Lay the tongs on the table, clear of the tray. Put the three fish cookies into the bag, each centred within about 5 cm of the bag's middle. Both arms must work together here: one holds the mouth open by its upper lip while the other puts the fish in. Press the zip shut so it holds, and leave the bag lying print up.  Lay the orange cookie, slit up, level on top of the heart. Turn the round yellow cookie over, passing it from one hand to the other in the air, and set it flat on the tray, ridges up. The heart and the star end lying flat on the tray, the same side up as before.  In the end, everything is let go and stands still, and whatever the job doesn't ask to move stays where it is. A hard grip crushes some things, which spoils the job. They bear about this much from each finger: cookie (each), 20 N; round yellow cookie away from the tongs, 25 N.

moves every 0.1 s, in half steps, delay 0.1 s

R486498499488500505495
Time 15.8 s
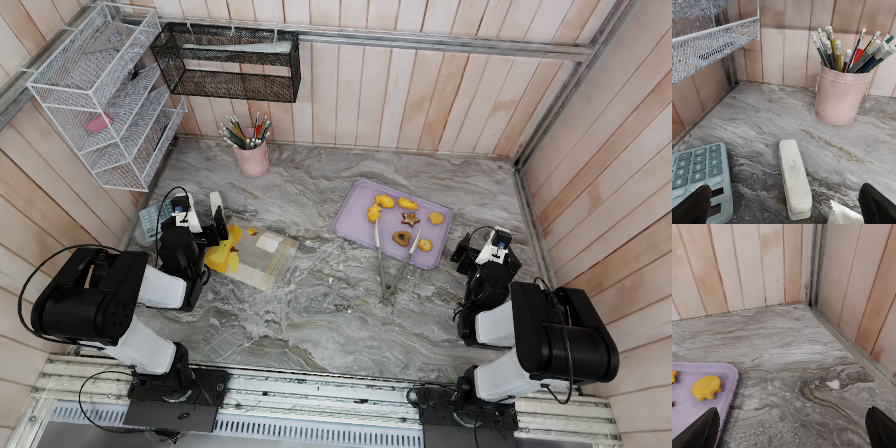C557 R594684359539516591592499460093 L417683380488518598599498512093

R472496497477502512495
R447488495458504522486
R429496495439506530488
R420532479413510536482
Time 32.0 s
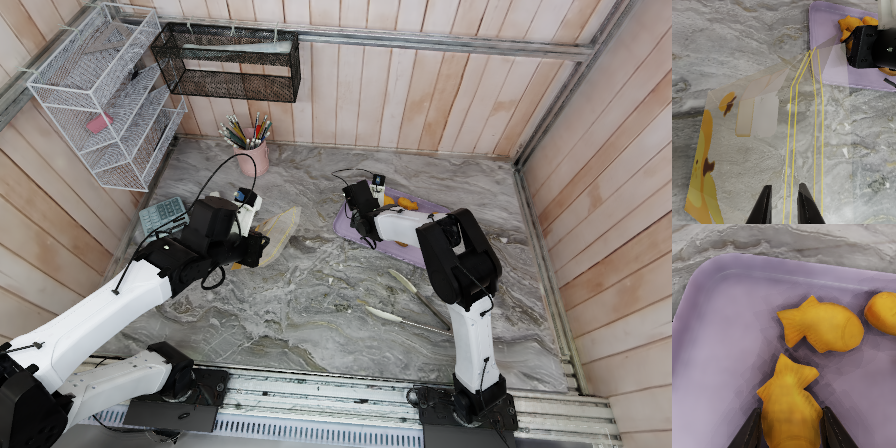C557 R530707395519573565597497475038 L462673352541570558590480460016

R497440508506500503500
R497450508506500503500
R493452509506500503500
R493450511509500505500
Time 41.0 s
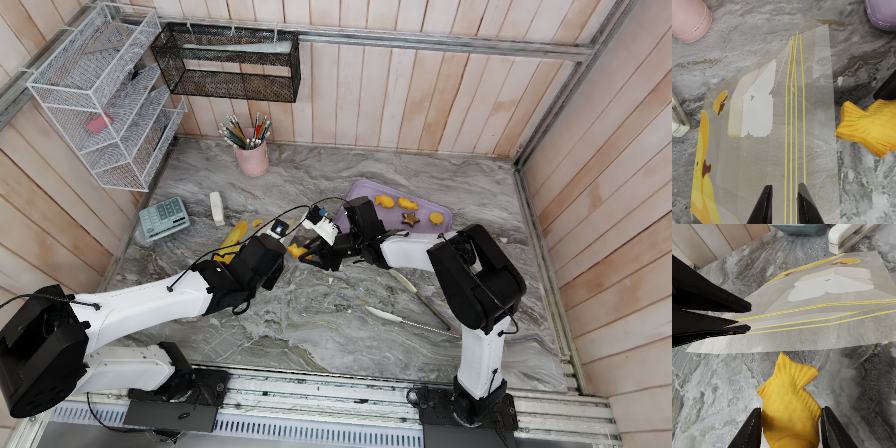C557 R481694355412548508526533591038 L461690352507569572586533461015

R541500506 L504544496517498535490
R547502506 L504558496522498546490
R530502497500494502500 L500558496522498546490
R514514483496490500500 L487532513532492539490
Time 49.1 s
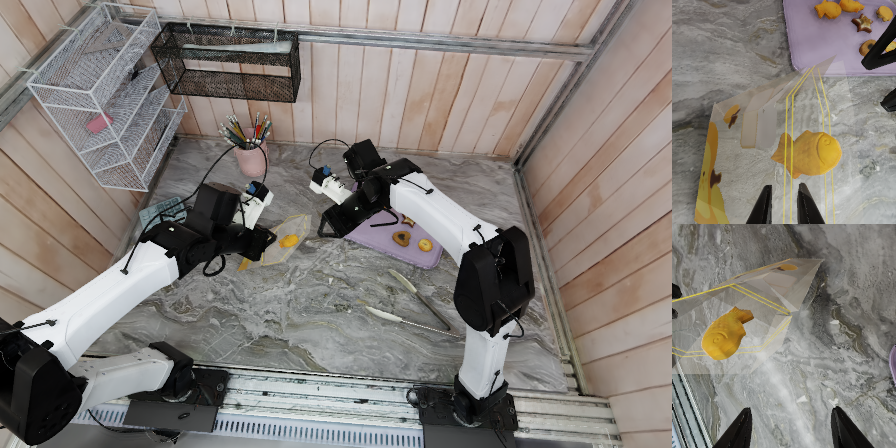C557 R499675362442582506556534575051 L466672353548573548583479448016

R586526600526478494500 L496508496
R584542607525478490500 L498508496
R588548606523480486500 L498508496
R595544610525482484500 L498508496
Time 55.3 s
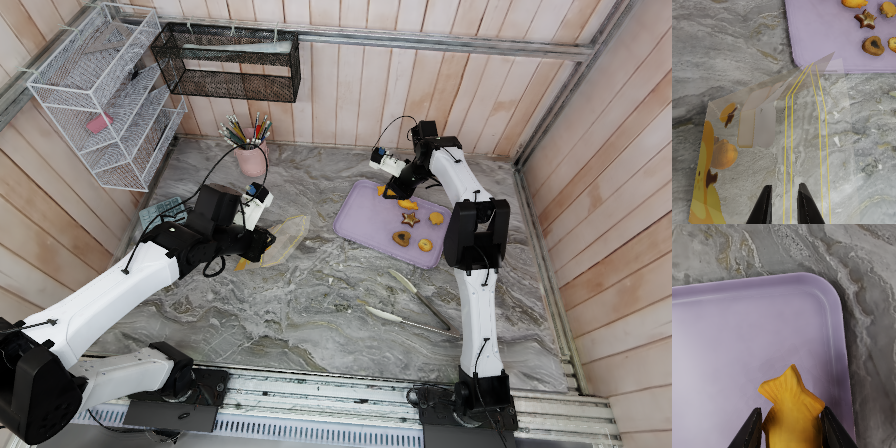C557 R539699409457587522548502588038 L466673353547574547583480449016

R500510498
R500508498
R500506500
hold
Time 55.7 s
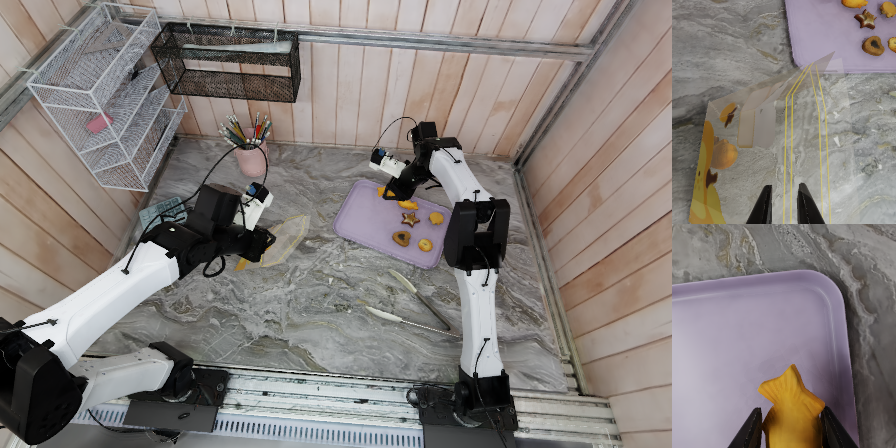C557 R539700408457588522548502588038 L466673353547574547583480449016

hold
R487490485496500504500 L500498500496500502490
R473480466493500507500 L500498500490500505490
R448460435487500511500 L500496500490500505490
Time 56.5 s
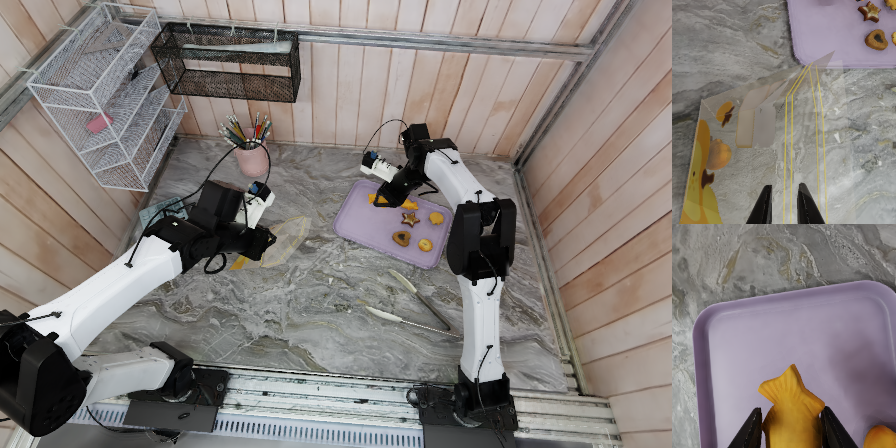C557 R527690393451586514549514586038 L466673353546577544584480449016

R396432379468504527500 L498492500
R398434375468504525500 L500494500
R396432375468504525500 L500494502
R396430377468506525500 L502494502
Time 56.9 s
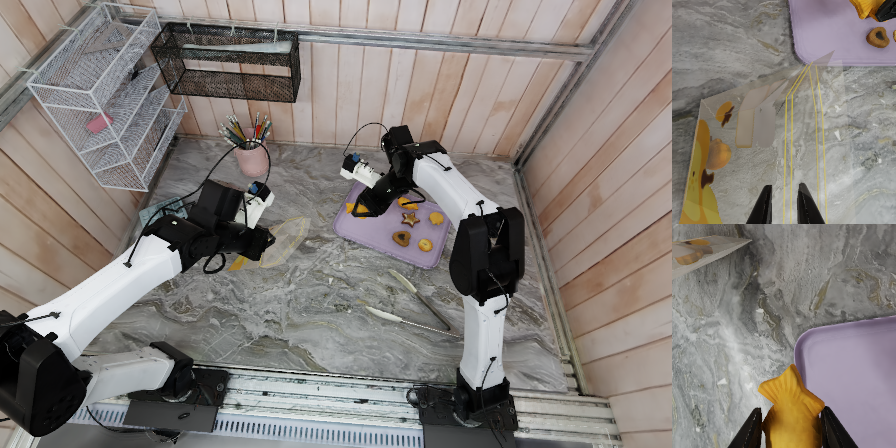C557 R513680377443582506548527583038 L465673352545578544584480450016

R396430379466506525500 L502496504
R396446401469508517500 L502496504
R396460421475508508500 L502496504
R409484450482508498500 L502496504
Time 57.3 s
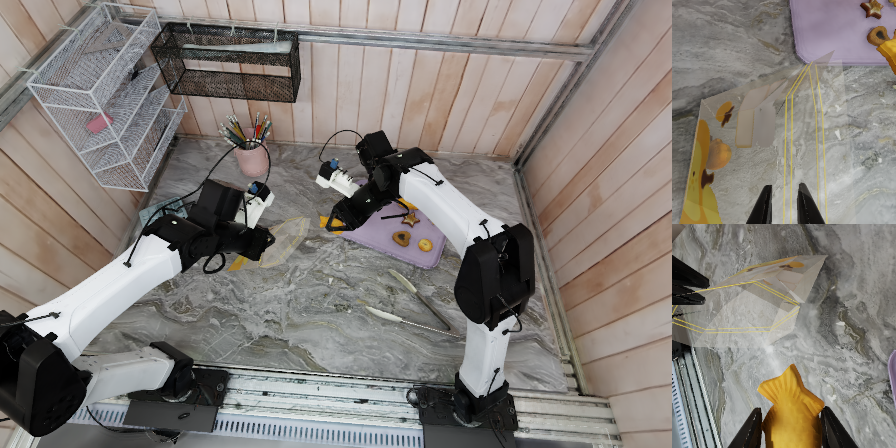C557 R497670359437577497546541578038 L465673352545578544584480450016

R421494473489508491500 L502496504
R454500498495508490500 L502496502
R478518506493508491500 L502496502
R497532506491506489500 L502496502
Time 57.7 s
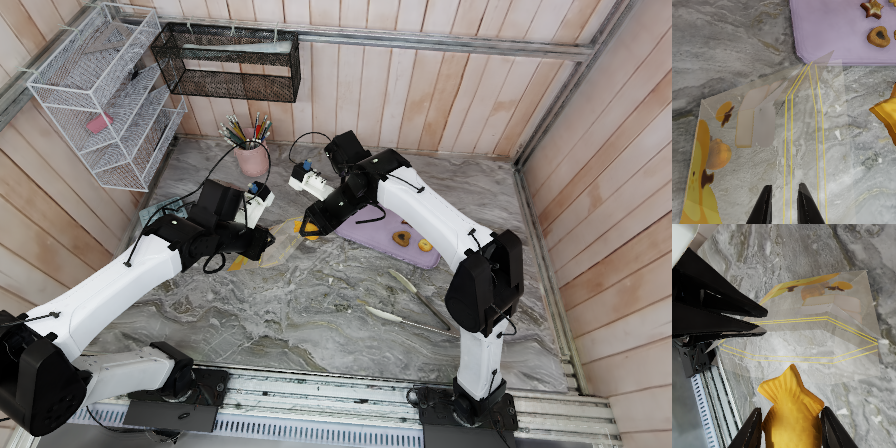C557 R485664353437577496548543577038 L465673352545578544584480450016

R498532504491504491500 L502496502
R499528506493502493500 L502496502
R497524506493500495500 L502496502
R497520506 L502496502
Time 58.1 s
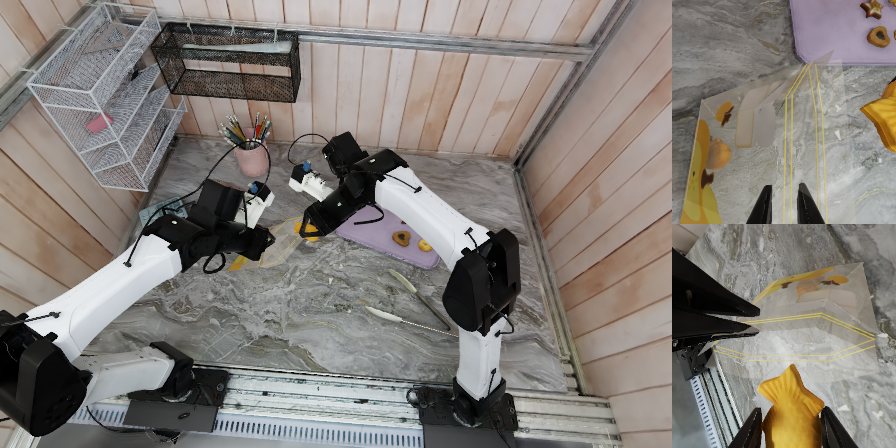C557 R485667354439579496551543574038 L465673352545578544584480450016

R498512502 L502496502
hold
hold
R500496500
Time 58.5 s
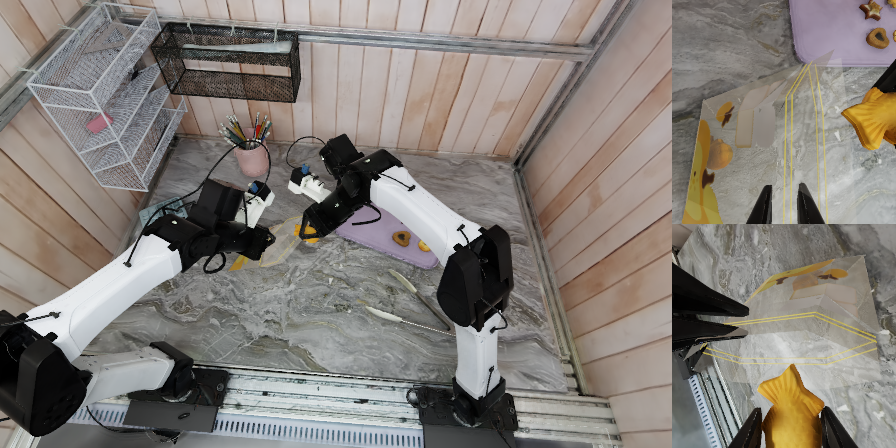C557 R485669354440580494552544573038 L465673352545578544584480450016

R500496500
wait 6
R488510503
R474522506504498502500
R467534507
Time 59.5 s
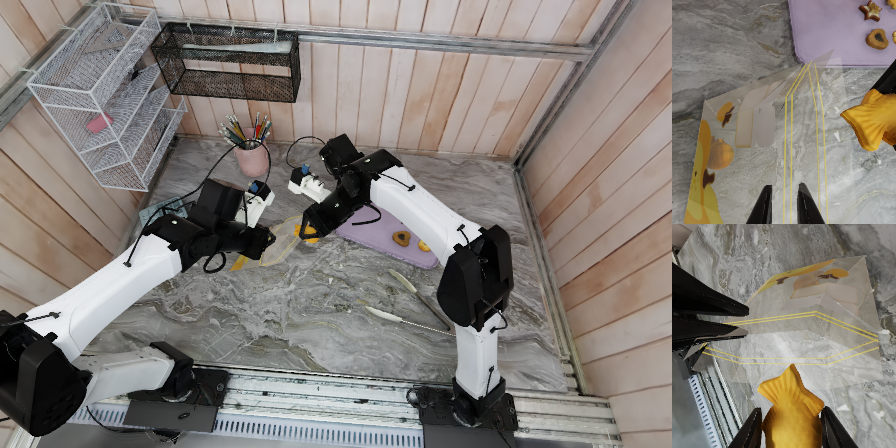C557 R485669355440580494551544574038 L466672353545578544584480449016

R460550506504500500500
R464562501502502498500
R470568499502506496500
R472564501504508498500
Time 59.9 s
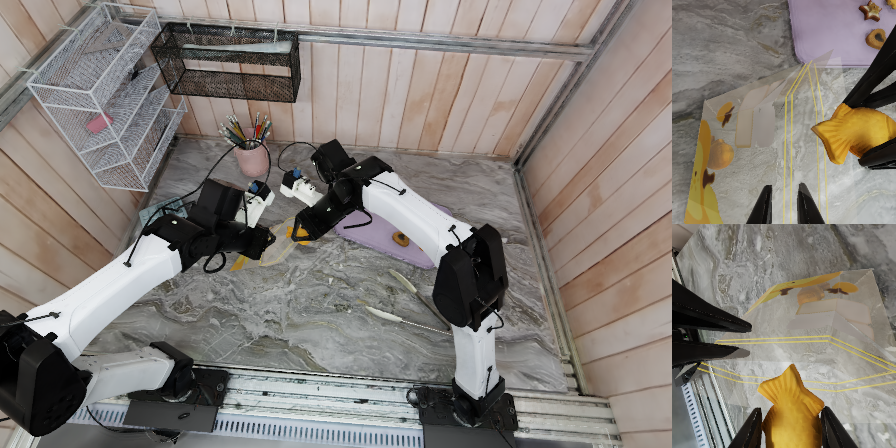C557 R480674354439579496550542576038 L465672353545578544584480449016

R470556503506510499500
R468550503508510501500
R468546503508510501500 L504496504
R478534504506508501500 L504494504
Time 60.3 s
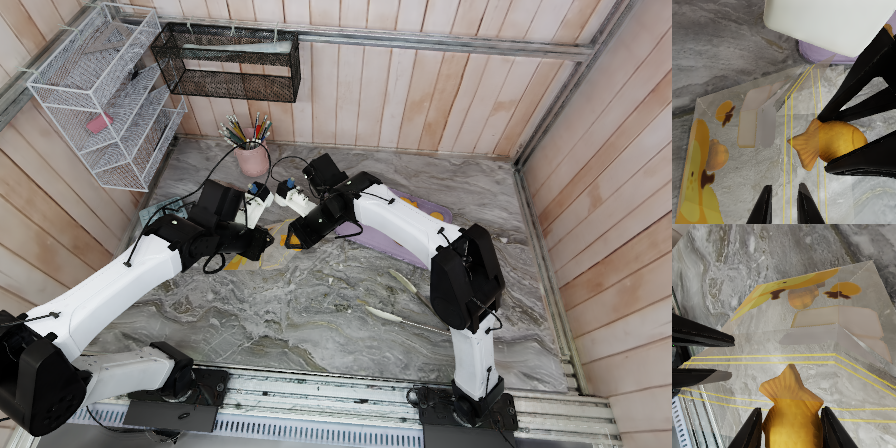C557 R476679354438579499551540576037 L465673352543579544585481450016

R488524503504508500500 L504494504
R496520502502506498514 L504496504
R500518498500506496500 L502498502
R504518498498504496509
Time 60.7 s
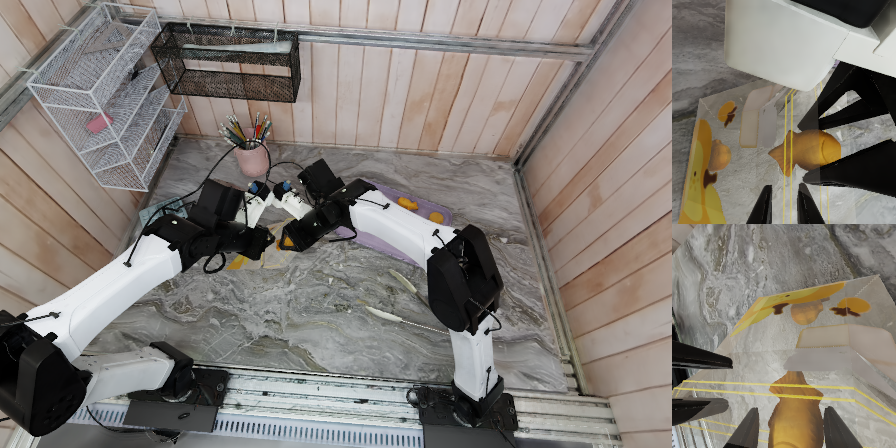C557 R473680354437577503551539577045 L465673353544578544584481450016

R510520501497506494500
R526508498495504492500
R539492492493502489500
R557476491489500487500
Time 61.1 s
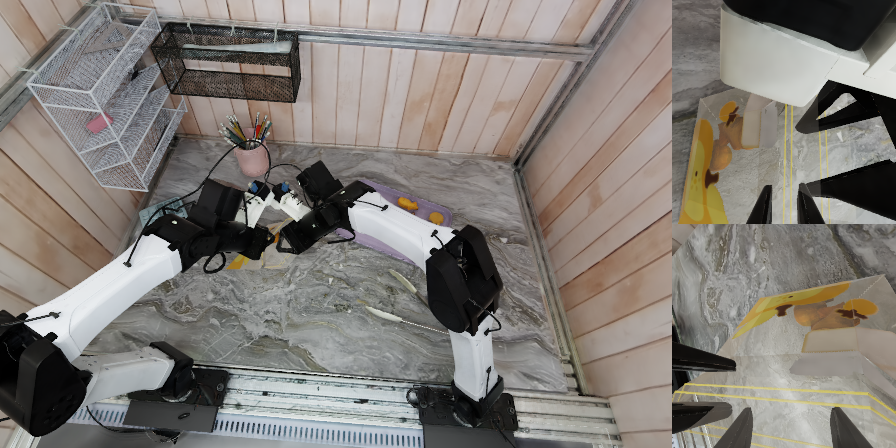C557 R473681354437577502551539576050 L465673353545578544584480450016

R572462491487500485500
R592448499493496495500 L496502500
R605440506501494506500 L494506497
R619448525507502509507 L491510495496498504490
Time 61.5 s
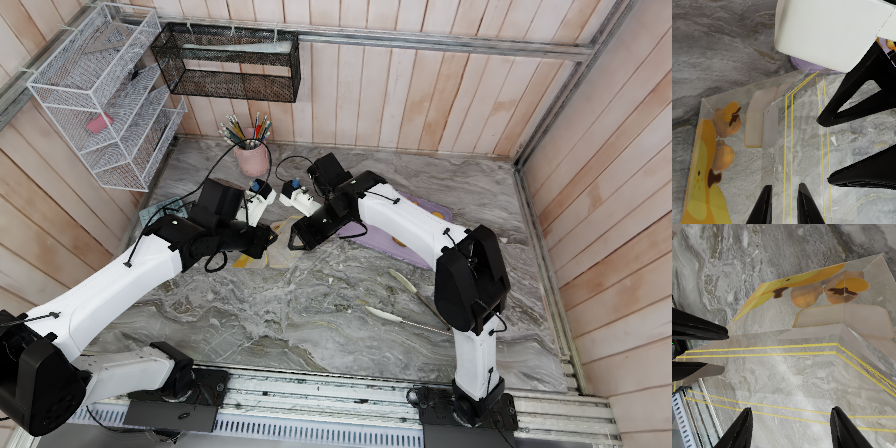C557 R481677354439580499553542574050 L467671353547576545583480448016

R626466540511512507507 L491510493494498505490
R625498565509540493513 L491510493494498505490
R611516574507558485510 L493510493494498503490
R605520591510574479514 L493510495
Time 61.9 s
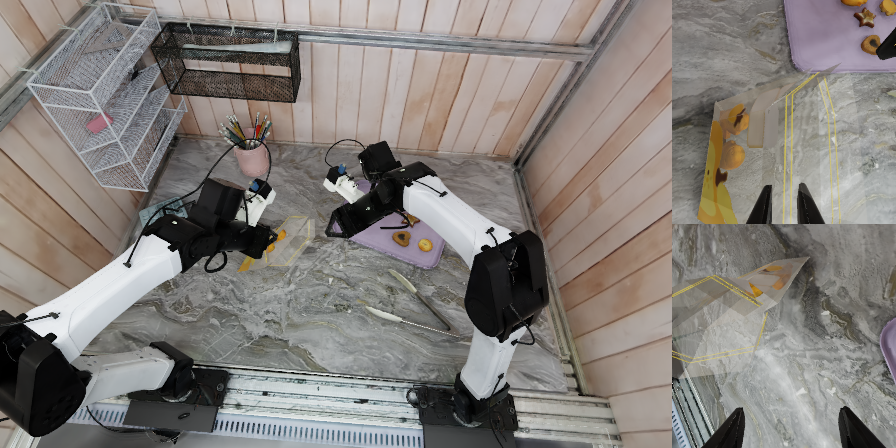C557 R506676363443582511568538563065 L467671353546576545583480449016

R606518605510586477509 L495510494
R615518614512594475510 L495508494
R624520619512598473505 L496508496
R626530619509600471500 L496508496
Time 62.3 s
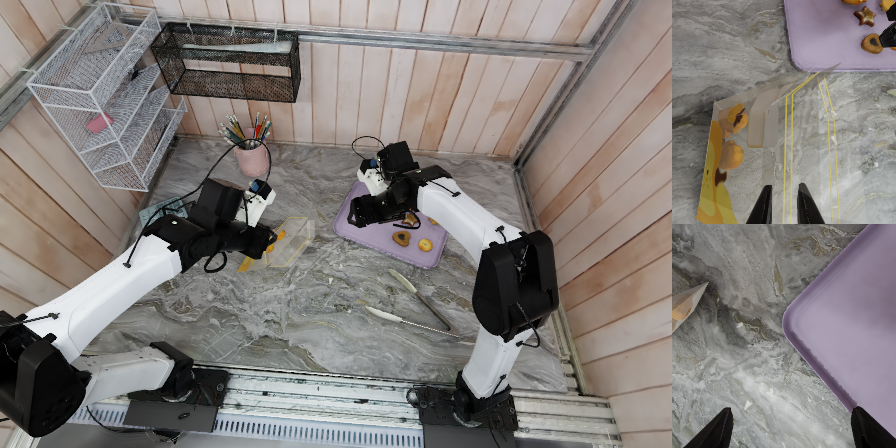C557 R523681377466588534592525529078 L466671353546576545583480449016

R626542619507600469500 L496508496
R626540623509602469500 L496508496
R630532620511602469500 L496506496
R616532602510592473500 L496506496
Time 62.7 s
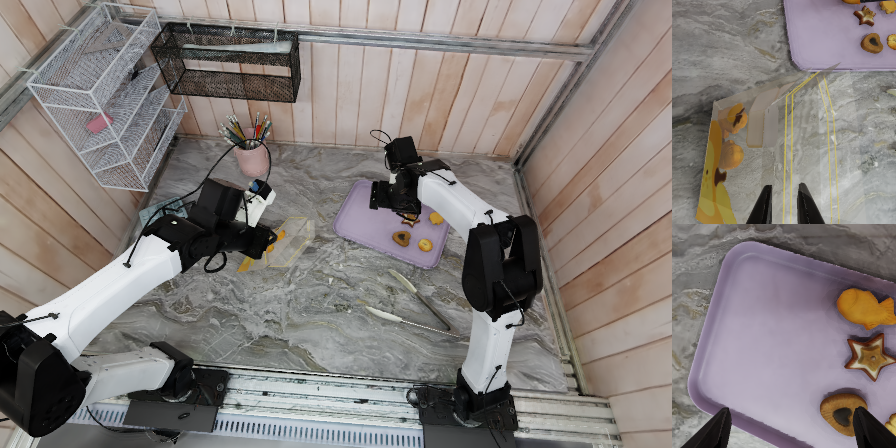C557 R541690394500590543598509482078 L466671353547576545583479449016

R602540577508582475500 L498506498
R570550542502554484500 L498504498
R546554520501532488500 L498504498
R525534508501516494500 L498504498
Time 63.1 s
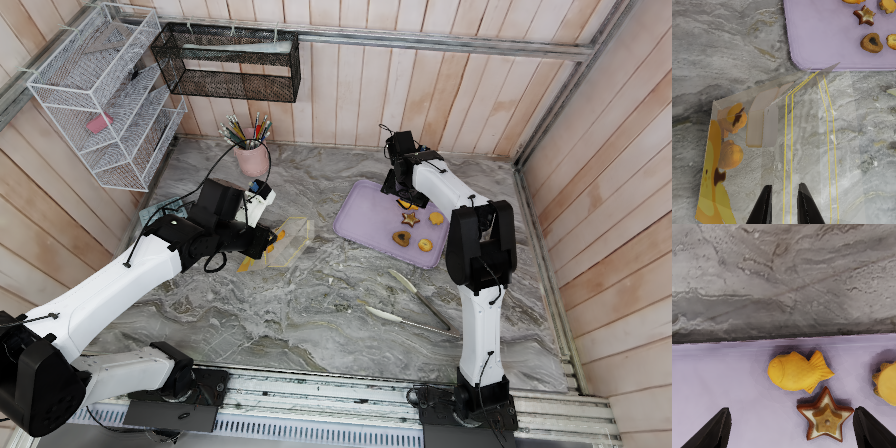C557 R553698403522588541588500452078 L466671353547576545583479449016

R513516509504508496500 L498504500
R507508509504506498500 L498504500
R505508508 L498504500
R505508506 L498504500
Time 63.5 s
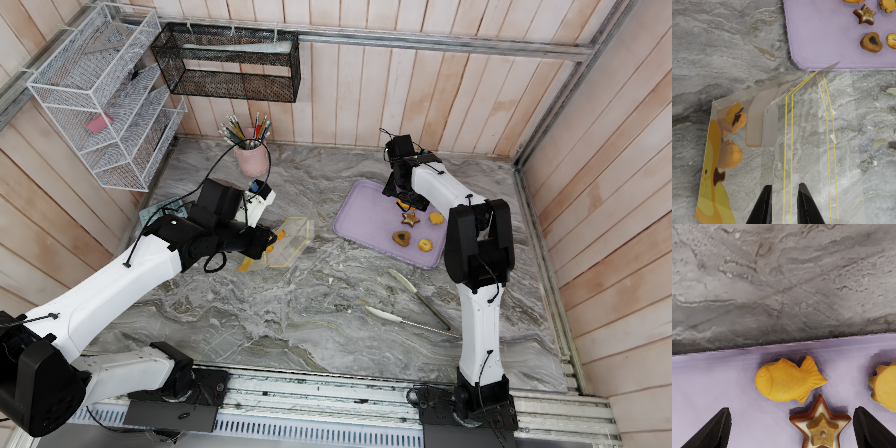C557 R554699403524588541587500450078 L466672353547577544583479449016

R505508506 L498504500
R502510504 L498504500
R502508502
hold
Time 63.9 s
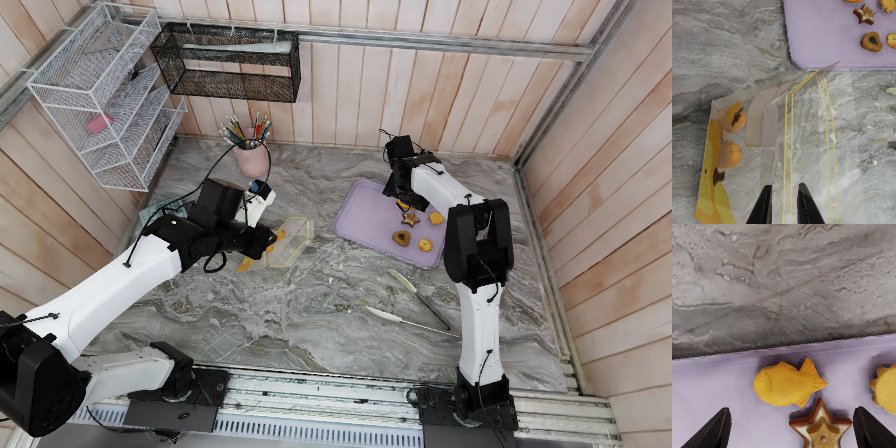C557 R555700404525588541586499449078 L466672352547577544583479449016

hold
R500496502
R500496502
hold
R498496502
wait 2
R500496502
R500496502
R500514504
R501530508
R501544510
R503556508
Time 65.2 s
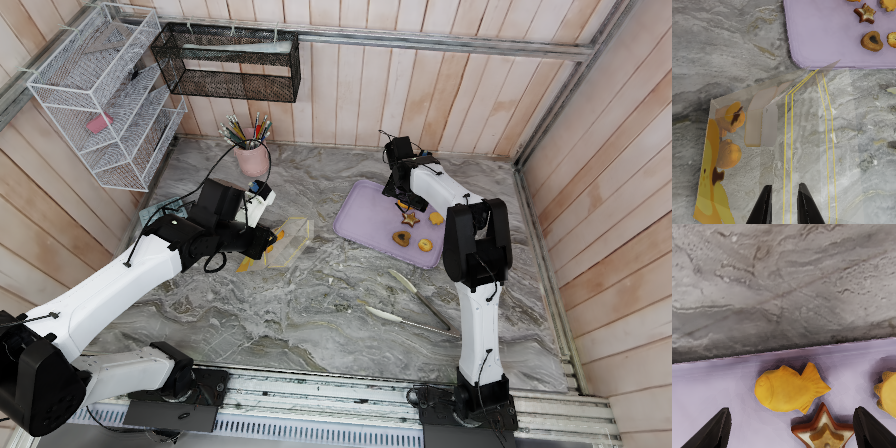C557 R554702405525587542586500449078 L466672352547577544583479449016

R504558504
R506556501
R504540498498498500495
R504526498498498500495
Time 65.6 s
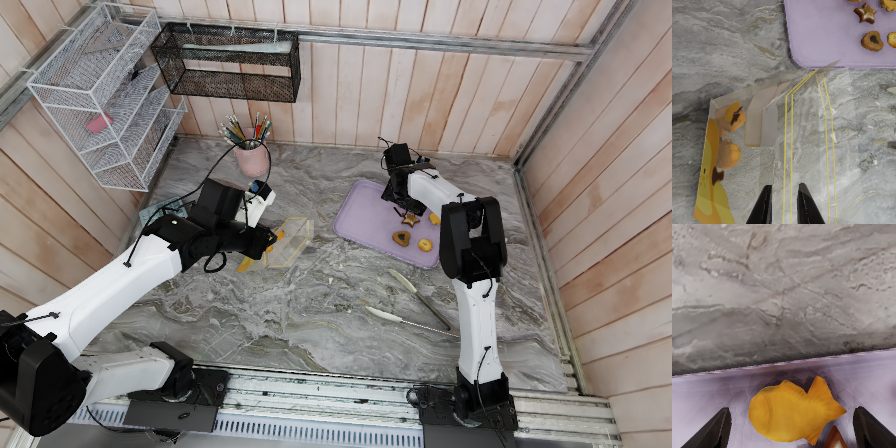C557 R555709406526587542586500448077 L466672352546577544583479449016

R502516496498498500495
R501514494498498500495
R501514492496498500495
R501514492496498500495
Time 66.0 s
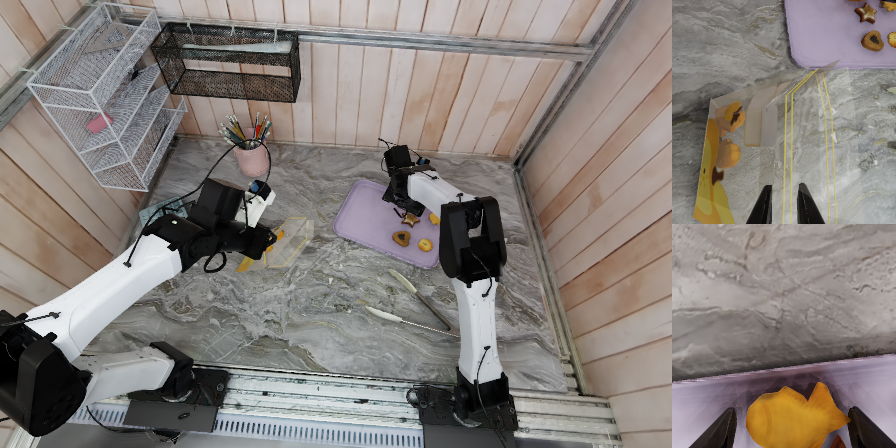C557 R555709407526587543586500448069 L466672353546577544583479449016

R501512492496498500495
R499510494496498500495
R498506496498498500495
R496504498498498500495
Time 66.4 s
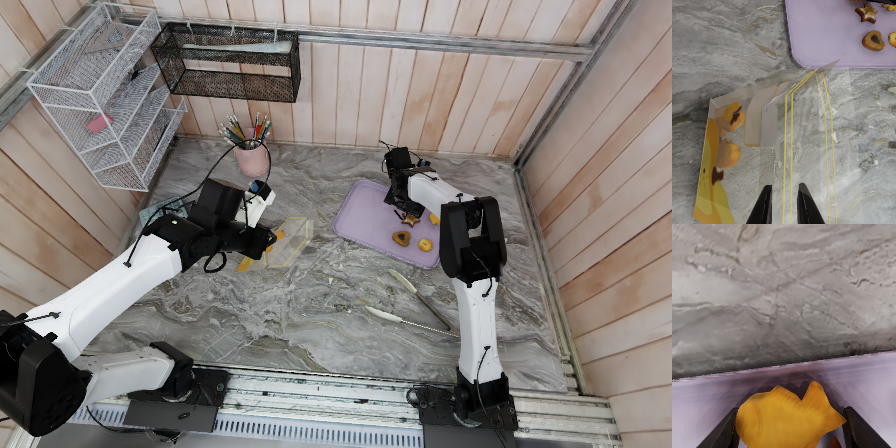C557 R556710406526587542585499448064 L466672353546577544583479449016

R498504498498498500495
R498504498498498500495
R498480498498498500495
R498458498500498500508
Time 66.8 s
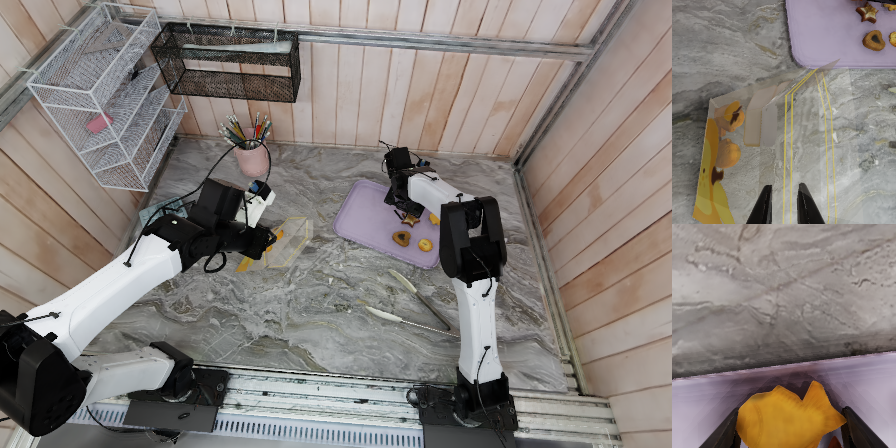C557 R556710406526587542586499449062 L466672353546577544584479449016

R498436498
R498414500
R499418506
R499428506506500501500
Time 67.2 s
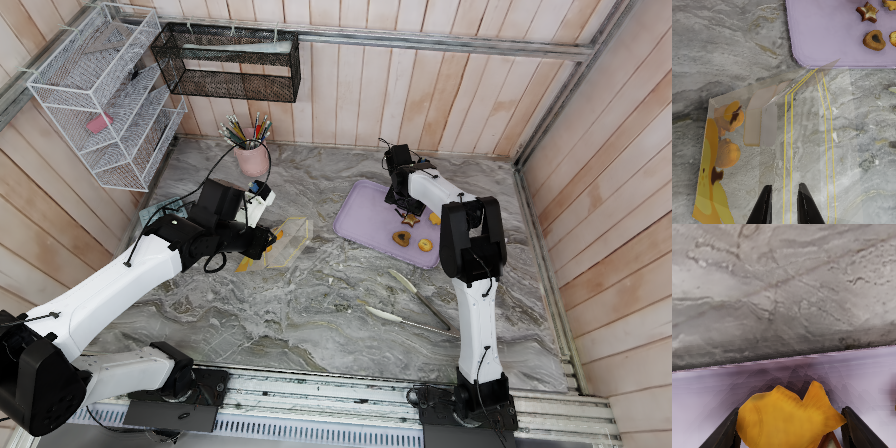C557 R556707405526588539586497449062 L466672352546577544584479449016

R500442502
R498446504506500501500
R499444508508500501500
R497442510510502501500
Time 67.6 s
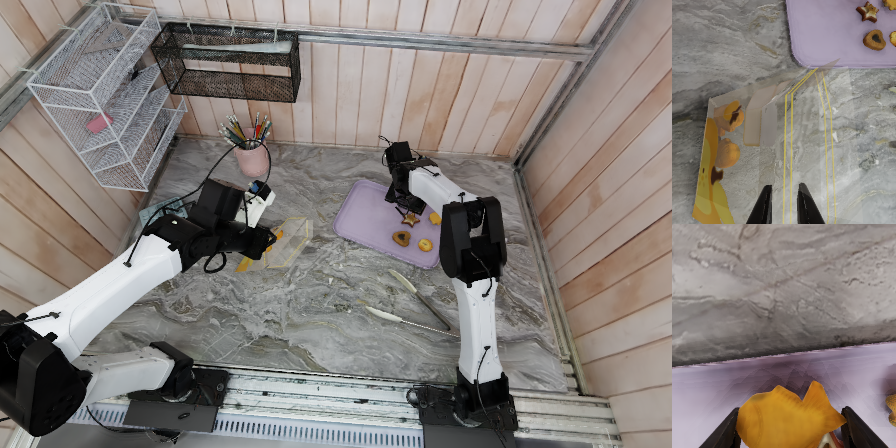C557 R556706404526589537586496450062 L466672352546577544584479449016

R499448510510502501500
R501460506508502501500
R502478504
hold
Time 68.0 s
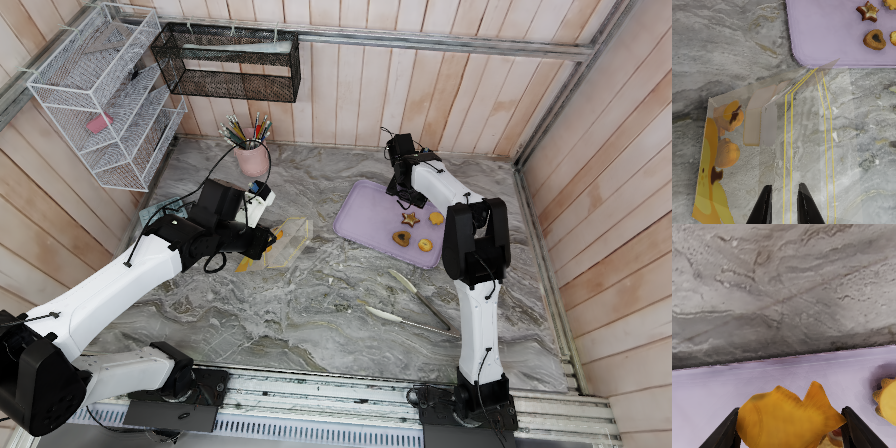C557 R555700406525588541586499450062 L466672352546577544584479449016

R502508498
R502510500
R502508500
R502508500
R502508500
R502508500
R500508500
R500508500
R500508500
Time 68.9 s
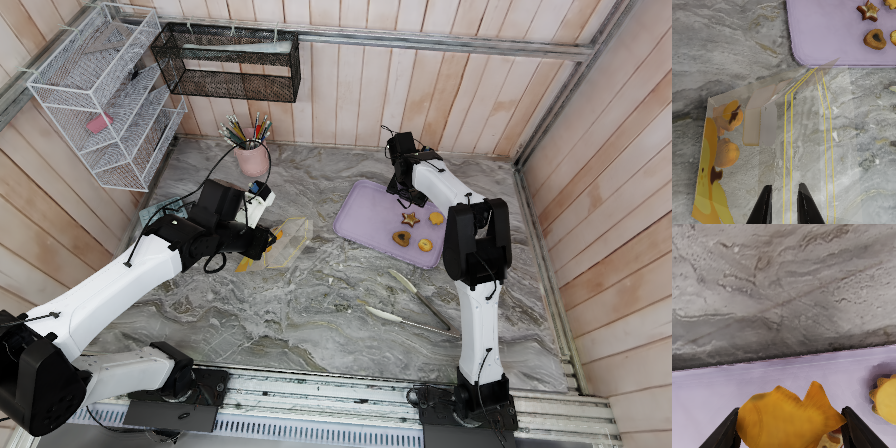C557 R556699406525587542586499449062 L466672352546577544584479449016

R483498486498488502500 L502498500508500497490
R465490471499476506500 L502500500513500493490
R434472444499452514500 L502500502517500490490
R401440427502432522500 L505498506521500488490
R370408424509414529500 L507500509521502488490
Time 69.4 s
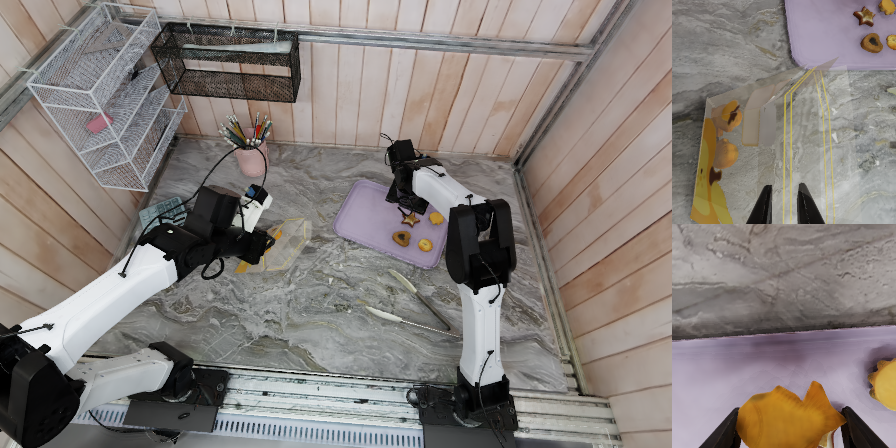C557 R553701399520590539590498457062 L465673351548574547583479449016

R356398425511402535500 L507500511523502488490
R356412419509398535500 L507500515517502490490
R361428411505398532500 L507498515514502495490
R360436401503402530500 L505496516510502497490
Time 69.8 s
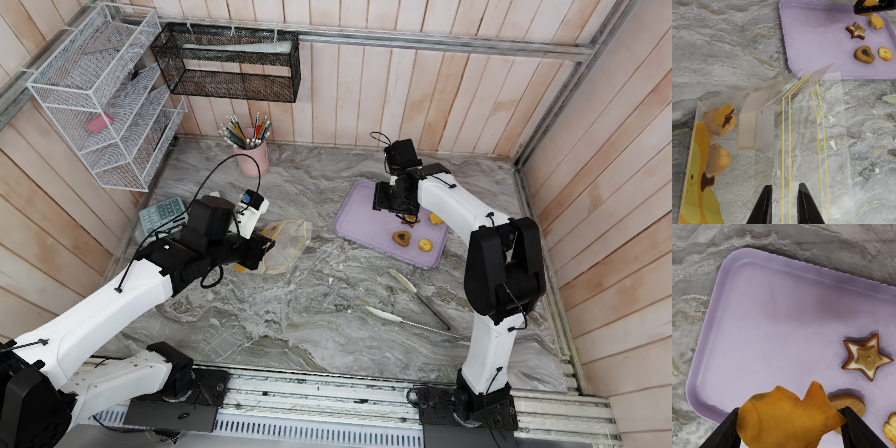C557 R535687387490589544599513497062 L465673351551568552582478447016

R357434393501408528500 L505494514508502497490
R356430383499408528500 L505494512508502497490
R362428376499406528500 L507494511508502497490
R366424378499404530500 L507494509508502497490
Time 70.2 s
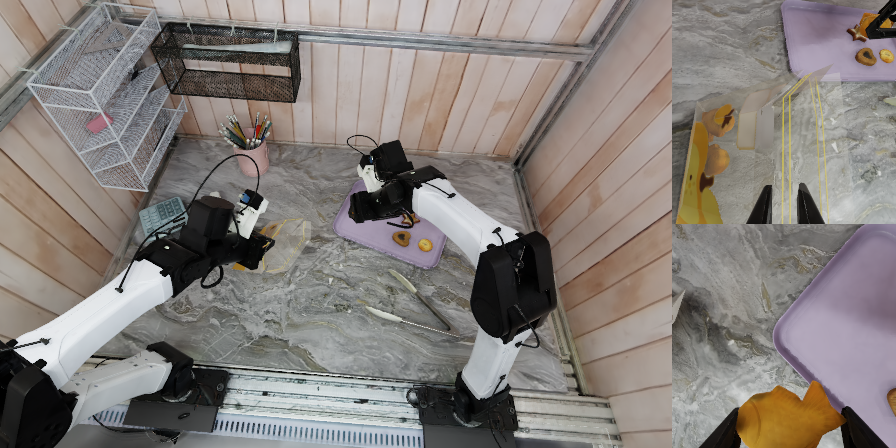C557 R513678372460586531587525542062 L465674351551567553582478448016

R366416380499404532500 L507492507506502499490
R372424395500420526500 L507492505506502499490
R379444407500438518500 L505490506
R399480429497462506500 L504490504
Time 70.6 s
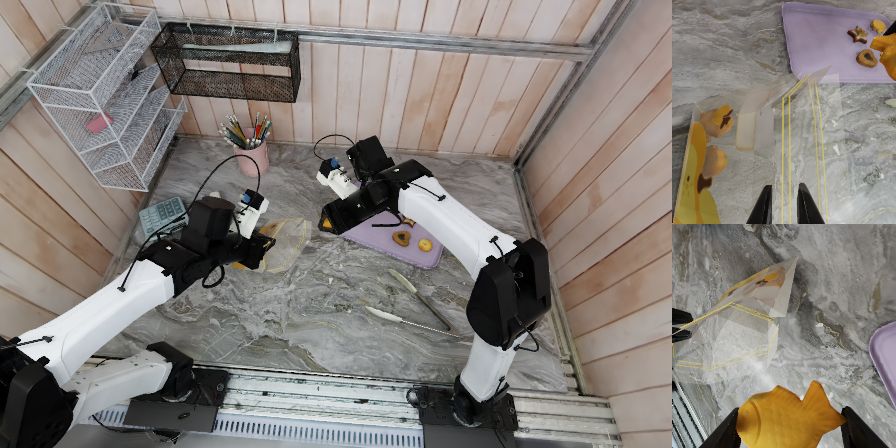C557 R493665358442580515562532572062 L465674352551567554582479447016

R417508448494480499500 L504490502
R451516468494490497500 L504490502
R476510484494496499500 L504490502
R491502495 L504490502
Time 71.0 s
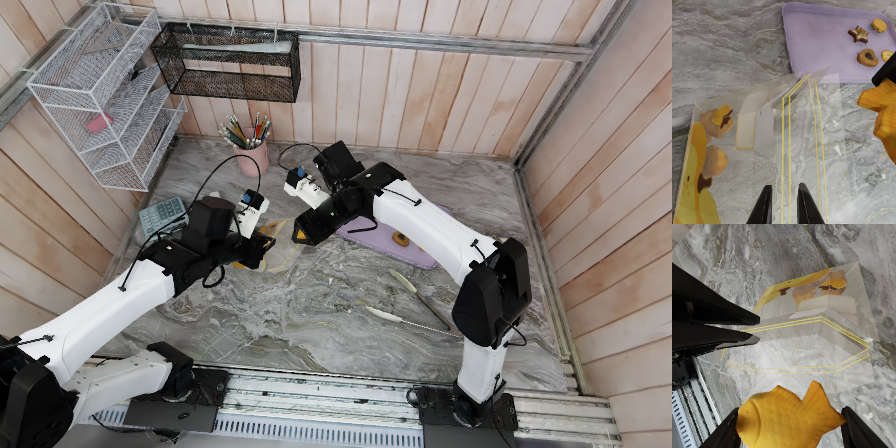C557 R483667352443581509556532576062 L465674352551567554582480447016

R493498495 L504490502
R493502495 L504490502
R493502495 L504492502
R493502495 L502492502
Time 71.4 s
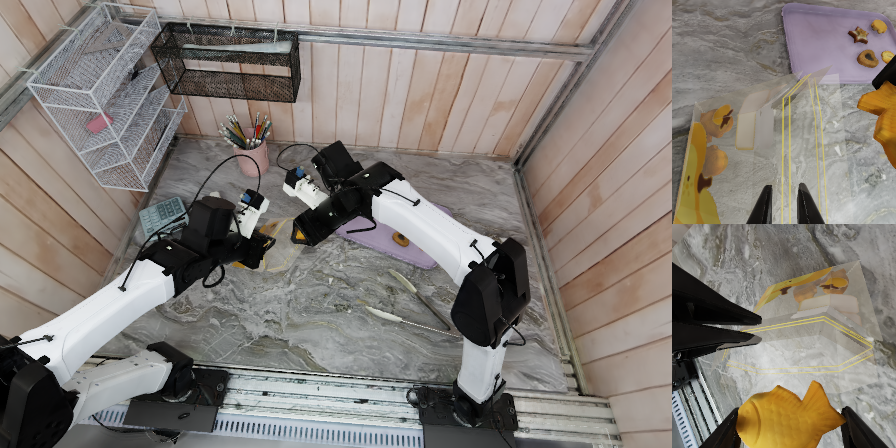C557 R483666352443582509557531576062 L465674352551567554582480447016

R493502495 L502492502
R493498495 L500494502
R496496496 L500494500
R498498498 L500494500
